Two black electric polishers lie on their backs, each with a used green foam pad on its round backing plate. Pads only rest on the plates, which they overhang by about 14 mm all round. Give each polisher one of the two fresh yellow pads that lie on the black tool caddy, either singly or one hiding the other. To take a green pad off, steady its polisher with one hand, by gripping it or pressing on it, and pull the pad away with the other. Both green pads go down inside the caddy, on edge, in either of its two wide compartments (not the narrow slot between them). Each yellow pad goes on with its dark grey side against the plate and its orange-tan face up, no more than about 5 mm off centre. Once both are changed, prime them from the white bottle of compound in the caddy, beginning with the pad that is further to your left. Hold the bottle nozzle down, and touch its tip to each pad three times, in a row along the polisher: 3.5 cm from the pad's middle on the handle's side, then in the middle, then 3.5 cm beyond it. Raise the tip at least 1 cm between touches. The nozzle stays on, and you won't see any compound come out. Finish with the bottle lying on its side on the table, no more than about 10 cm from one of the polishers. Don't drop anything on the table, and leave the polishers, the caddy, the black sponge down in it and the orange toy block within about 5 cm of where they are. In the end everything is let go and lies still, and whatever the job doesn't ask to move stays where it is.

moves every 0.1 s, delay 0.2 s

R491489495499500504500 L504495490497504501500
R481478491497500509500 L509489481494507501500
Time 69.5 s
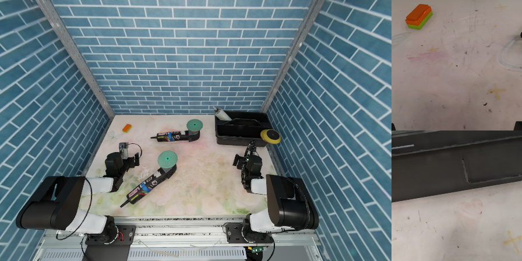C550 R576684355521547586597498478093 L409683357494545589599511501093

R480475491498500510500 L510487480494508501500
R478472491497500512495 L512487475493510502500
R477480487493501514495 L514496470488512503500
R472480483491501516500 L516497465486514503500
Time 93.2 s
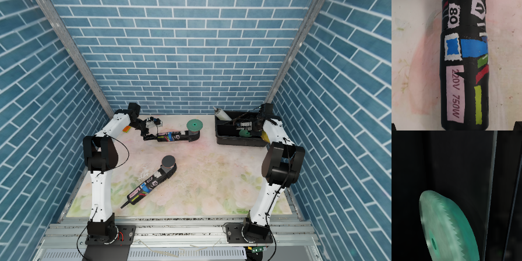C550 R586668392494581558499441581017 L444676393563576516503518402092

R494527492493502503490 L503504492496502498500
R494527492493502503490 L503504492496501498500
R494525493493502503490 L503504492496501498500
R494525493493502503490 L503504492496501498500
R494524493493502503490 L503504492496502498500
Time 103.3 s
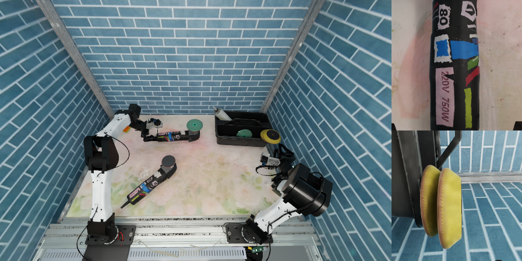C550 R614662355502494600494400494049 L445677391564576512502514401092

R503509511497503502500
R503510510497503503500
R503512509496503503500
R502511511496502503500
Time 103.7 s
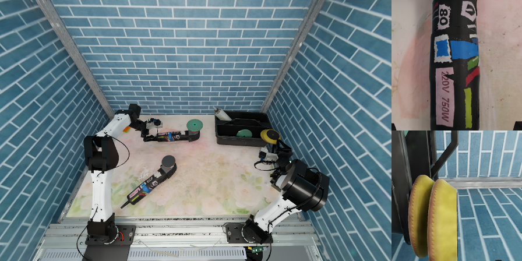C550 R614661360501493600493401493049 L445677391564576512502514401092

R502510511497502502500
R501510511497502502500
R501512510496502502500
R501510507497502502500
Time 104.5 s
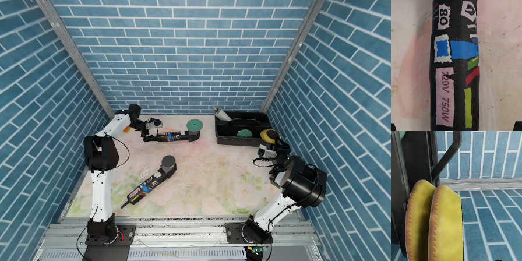C550 R614662365501493600494400493049 L445677391564576512502514401092

R501509502497502502500
R501509502497502502500
R501509502497502502500
R501509502497502502500
R501509502497502502500
R501508502497501502500
R501508501497501501500
R501507501
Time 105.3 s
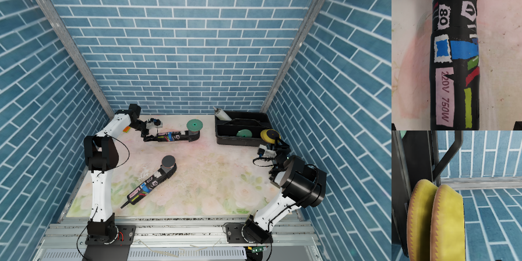C550 R614663365502494600494400494049 L445677391564576512502514401092

R501506501
R501505501
R501505501
R501505501
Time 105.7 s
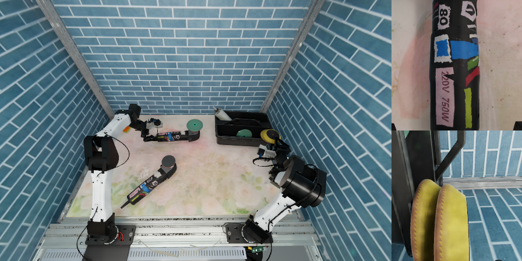C550 R614663365502495600495400495049 L445677391564576512502514401092

R501504501
R501504501
R501503501
R500503501
R500504501
R500503501
R500503501
R500503501
R500503501
R500503501
R500503501
R500502500
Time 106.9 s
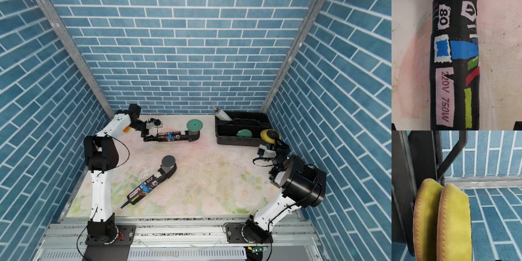C550 R614664365503496600495400496049 L445677391564576512502514401092

hold
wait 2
R500501500500500500495
R500501500500500500495
R500501500500500500492
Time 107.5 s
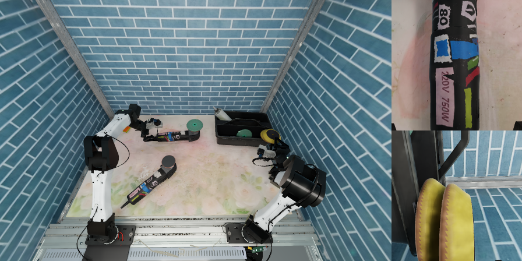C550 R614664365503496600495400496048 L445677391564576512502514401092

R500501500500500500492
R500501500500500500492
R500500500500500500492
R500500500501500500492
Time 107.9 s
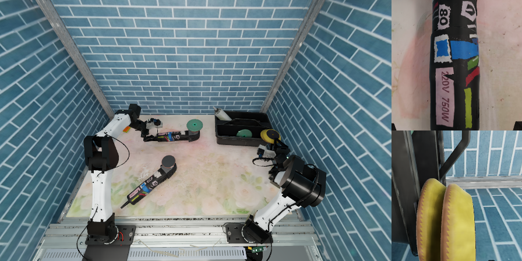C550 R614664365503496600495400497038 L445677391564576512502514401092

R500499500501500500492
R500499500501500500492
R500496500501500500492
R500496500501500500492
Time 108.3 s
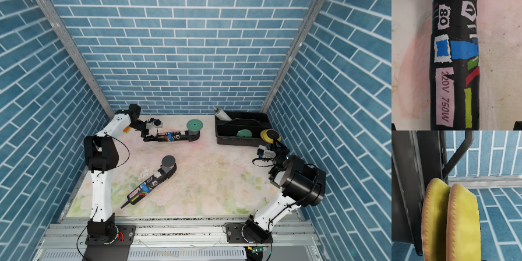C550 R614665365503497600496400497026 L445677391564576512502514401092

R500496500501500500492
R500496500501500500492
R500496500501500500492
R500496500501500500495
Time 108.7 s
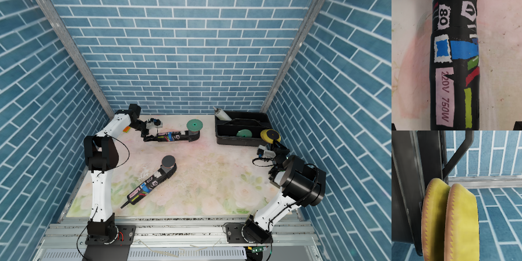C550 R614665365503497600496400497017 L445677391564576512502514401092

R500496500501500500495
R499485497501500500506
R498473494
R488460489501497500500
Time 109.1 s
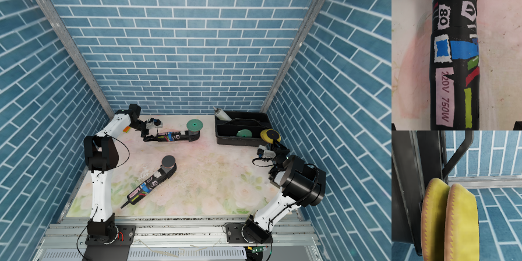C550 R614665365503497600496400497017 L445677391564576512502514401092

R480455484501495500500
R474464482499493501500
R469478482496491503500
R477498488494492528500
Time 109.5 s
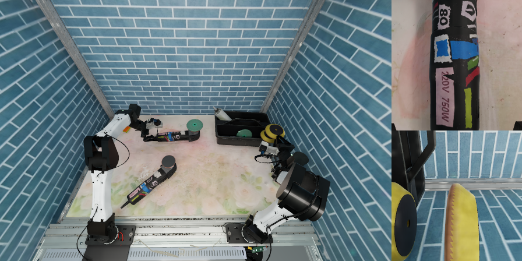C550 R612650363502491600491401492017 L445677391564576512502514401092

R484510493493493552500
R491517497493494571500
R494517497493495580500
R494512497495495584500
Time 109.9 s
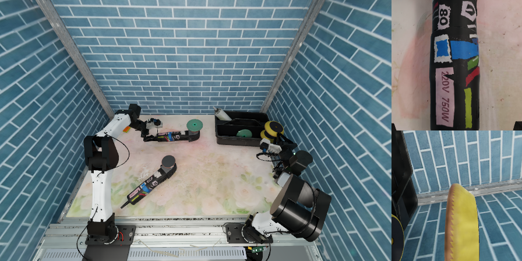C550 R606642360498491600516402492017 L445677391564576512502514401092

R494510497495495586500
R494509497496495587500
R494509497496496587500
R495509497496496587500
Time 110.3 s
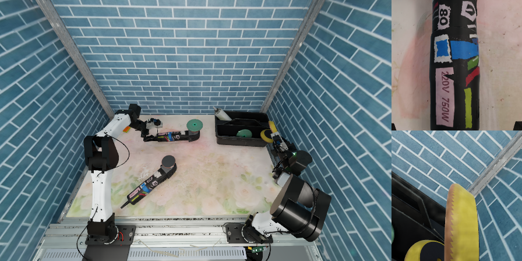C550 R606642360502493600580441494017 L445677391564576512502514401092

R495509497496496587500
R480508494494496566500
R466507490492495546500
R467506490493495526500
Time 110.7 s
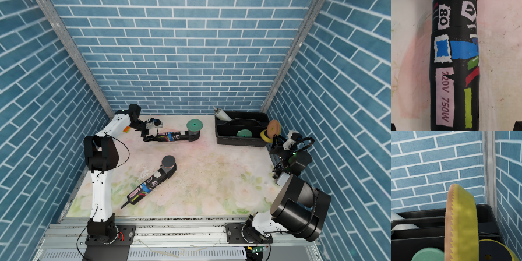C550 R606641360505498600597525496017 L445677391564576512502514401092

R467502489493496517500
R467507488491497514500
R459513487489497514500
R469512489491498510500
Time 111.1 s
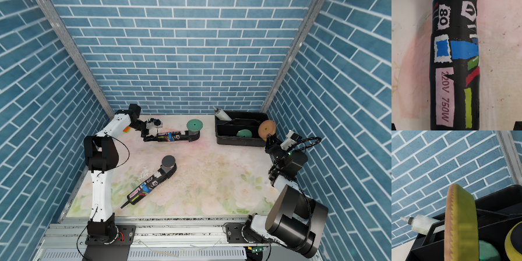C550 R595638357498503600589545501017 L445677391564576512502514401092

R471513489490499510500
R470516489489499510500
R461515487488498511500
R472513489491499508500
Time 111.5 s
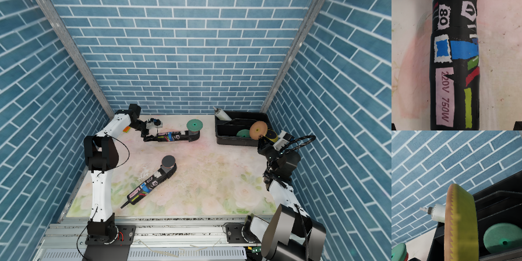C550 R585637355494507600585552501017 L445677391564576512502514401092

R474514489490499508500
R472517489489499509500
R462516487488498511500
R473513489490499508500
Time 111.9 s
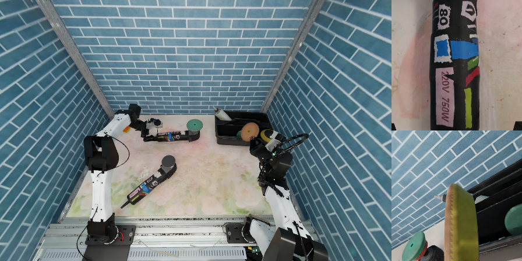C550 R572637352488514598580560501017 L445677391564576512502514401092

R475514489490500508500
R473515490489500508500
R463512488490498509500
R475508491493500507500
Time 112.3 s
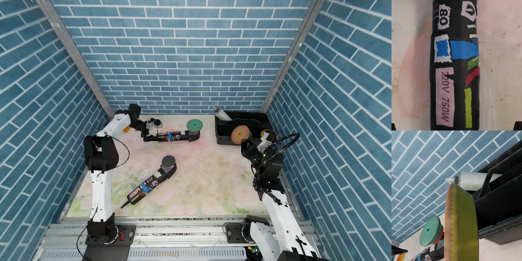C550 R562637350483519597575566500017 L445677391564576512502514401092

R478506492493501507500
R475506492492501507500
R465504490492499508500
R476499493495500507500
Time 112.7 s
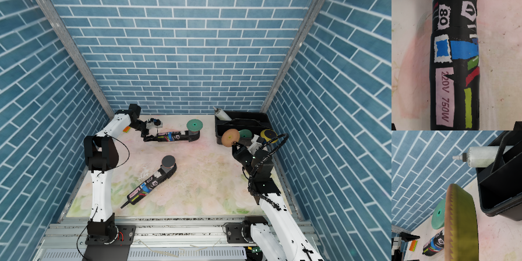C550 R550640347477525594570571498017 L445677391564576512502514401092

R478496494496502507500
R475495494496501508500
R464495492495499509500
R476495496496500507500
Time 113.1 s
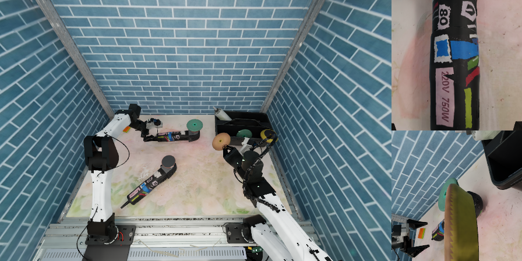C550 R539642344471531591565576494017 L445677391564576512502514401092

R477497497496502507500
R473498496495501508500
R463498493494499509500
R475496496496500507500
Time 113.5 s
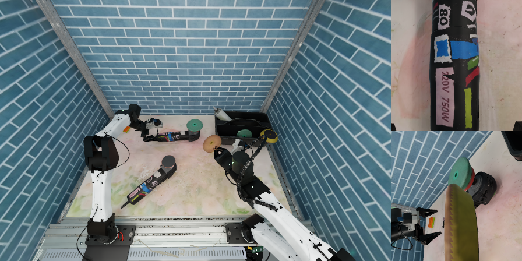C550 R528642341466534588559580492017 L445677391564576512502514401092

R476496497497501508500
R473497496496501509500
R462498494495499510500
R472493498498500509500
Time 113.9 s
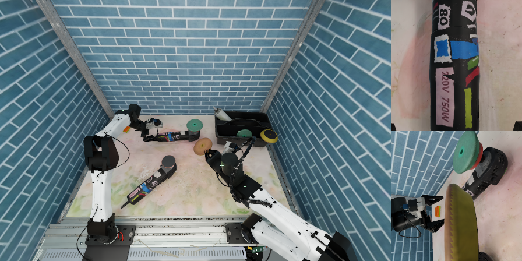C550 R518644338460538584554583488017 L445677391564576512502514401092

R472490499499501510500
R469489498499501511500
R459490496498499512500
R470490499499499510500
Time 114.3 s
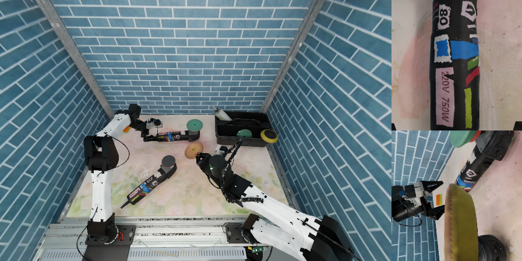C550 R507647335455542579549585483017 L445677391564576512502514401092

R471490499499500511500
R469489498499500512500
R463490496498499512500
R468491498498499511500
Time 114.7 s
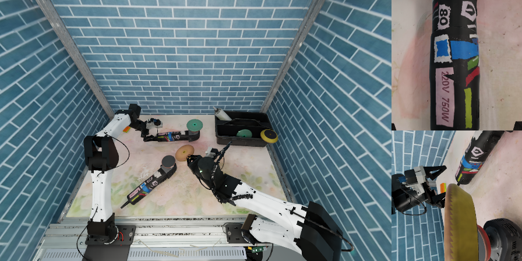C550 R495648333449542575543588479017 L445677391564576512502514401092

R475490500499500510500
R479489501500500509500
R481489501501500508500
R484489501501500507500
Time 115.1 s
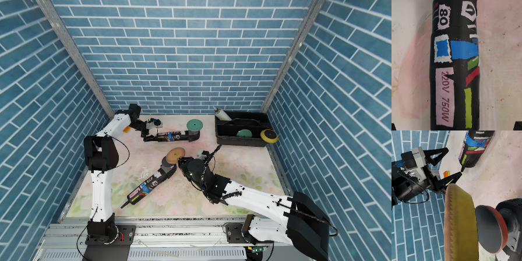C550 R486650331445543572537590475017 L445677391564576512502514401092

R486490501501500506500
R490489502502500505500
R490490502502500505500
R490491502502500504500
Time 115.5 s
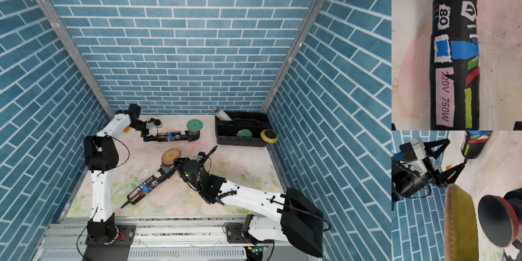C550 R482650330443542571534590474017 L445677391564576512502514401092

R488492501502500504500
R489492502502500504500
R492491502502500504500
R495490503503500503500
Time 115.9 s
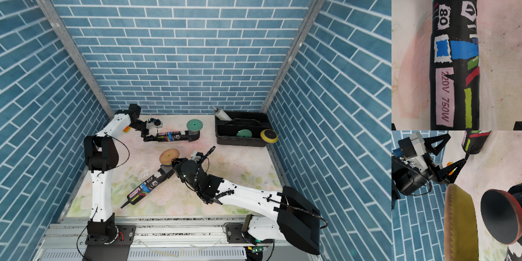C550 R480650330442542570532591473017 L445677391564576512502514401092

R496490503503500503500
R496490503503500503500
R497490503503500502500
R497491503503500502500
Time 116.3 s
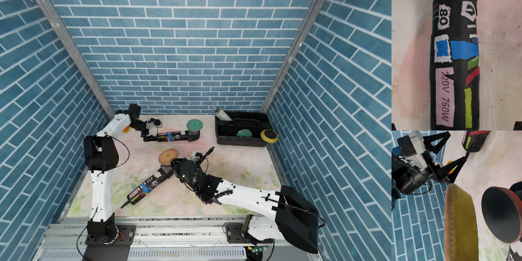C550 R479650330441541570531591473017 L445677391564576512502514401092

R497491503503500502500
R497492503503500502500
R497492503503500502500
R497492503503500502500
R497492503503500502500
R497492503503500502500
R497493503
R498494502
R499496501
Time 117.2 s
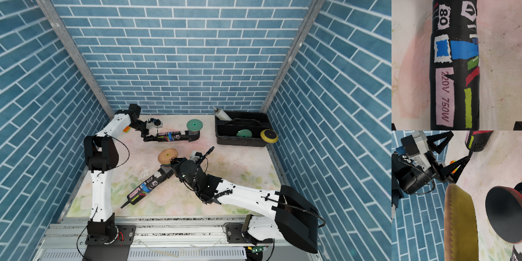C550 R479649330441540570530592473017 L445677391564576512502514401092

R500498501
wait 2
R498507503
R496514505
R496518505
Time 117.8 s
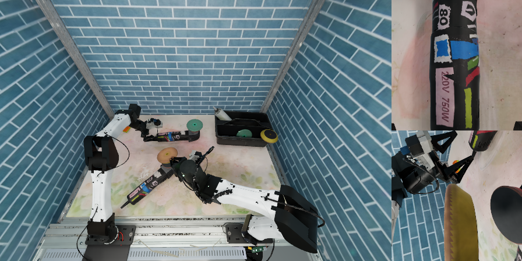C550 R478648330440538570529592474017 L445677391564576512502514401092

R498519504
R500517503
R502517503
R503518502499500498500
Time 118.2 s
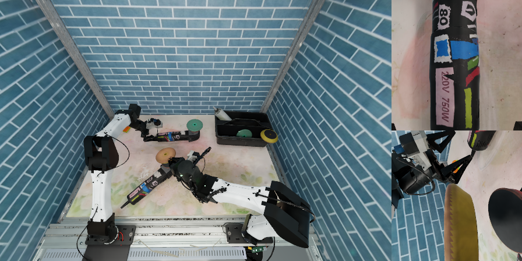C550 R476652332440537571528593475017 L445677391564576512502514401092

R504516501
R504516500
R504518500
R504521501499500497500
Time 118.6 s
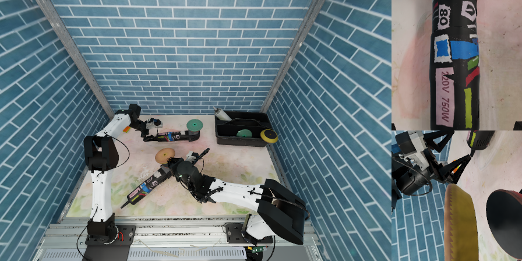C550 R475653332440537571527593476017 L445677391564576512502514401092

R505519500498500497500
R505515500499500497500
R506511499
R506511499
